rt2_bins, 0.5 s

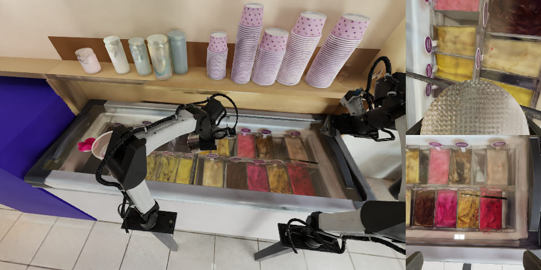R 275 -349 340, 47 3 -88, 2 -100 -2, 94. L 320 91 186, 37 -18 -91, -93 -10 -36, 83. Camera -161 77 783, 64 7 -76, 10 -100 0

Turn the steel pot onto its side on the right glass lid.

0 128 128 128 128 128 128 0 115 91 88 178 134 120 64
